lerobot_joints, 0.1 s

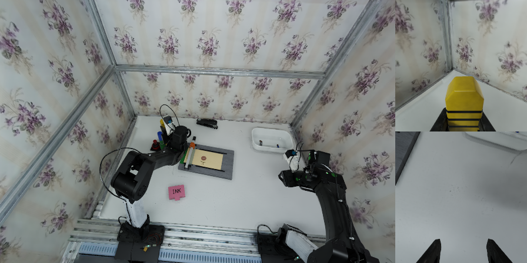R joints -17 63 53 -55 -15 -28, 254 -332 168, 48 12 -87, 26 -97 1, 50. L joints -23 104 58 33 -60 -11, 470 269 214, 78 61 -11, 62 -79 0, 30. Camera -127 58 889, 65 4 -76, 7 -100 1
{"right_j1.pos": -16.8, "right_j2.pos": 62.5, "right_j3.pos": 52.9, "right_j4.pos": -54.6, "right_j5.pos": -14.6, "right_j6.pos": -27.6, "right_grip.pos": 53, "left_j1.pos": -22.7, "left_j2.pos": 103.6, "left_j3.pos": 57.6, "left_j4.pos": 32.9, "left_j5.pos": -60.0, "left_j6.pos": -11.3, "left_grip.pos": 32}

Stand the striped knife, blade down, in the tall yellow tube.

{"right_j1.pos": -16.8, "right_j2.pos": 62.5, "right_j3.pos": 52.9, "right_j4.pos": -54.6, "right_j5.pos": -14.6, "right_j6.pos": -27.6, "right_grip.pos": 54, "left_j1.pos": -22.7, "left_j2.pos": 104.7, "left_j3.pos": 57.3, "left_j4.pos": 35.3, "left_j5.pos": -58.1, "left_j6.pos": -11.0, "left_grip.pos": 24}
